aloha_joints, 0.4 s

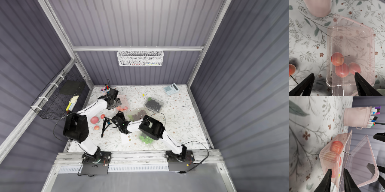R joints 65 137 86 24 45 -71, 351 177 59, 90 27 -34, 32 12 94, 24. L joints -19 98 72 -38 -13 -40, 401 215 121, 49 8 -87, 38 -91 13, 77. Camera -129 -41 889, 63 -1 -78, -2 -100 0
[-0.328, 1.702, 1.254, -0.658, -0.225, -0.696, 0.83, 1.134, 2.388, 1.494, 0.416, 0.782, -1.246, 0.26]

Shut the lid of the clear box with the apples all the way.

[-0.314, 1.663, 1.188, -0.605, -0.194, -0.680, 0.83, 1.167, 2.388, 1.497, 0.411, 0.783, -1.245, 0.26]
